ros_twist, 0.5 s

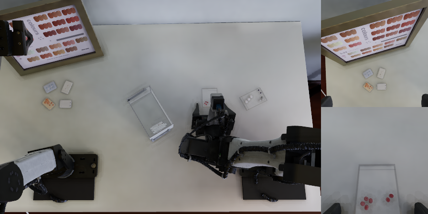R 176 -135 13, 86 -1 -51, 0 -100 1, 77. L 278 350 296, 44 -3 -90, -3 -100 1, 93. Camera 2 0 851, 20 2 -98, -1 -100 -3

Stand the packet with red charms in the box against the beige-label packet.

right_twist: {linear: {x: 0.003, y: 0.003, z: 0.004}, angular: {x: 0.01, y: -0.03, z: -0.01}}
right_gripper: {position: 0.041}
left_twist: {linear: {x: 0.000, y: 0.000, z: 0.000}, angular: {x: 0.00, y: 0.00, z: 0.00}}
left_gripper: {position: 0.094}
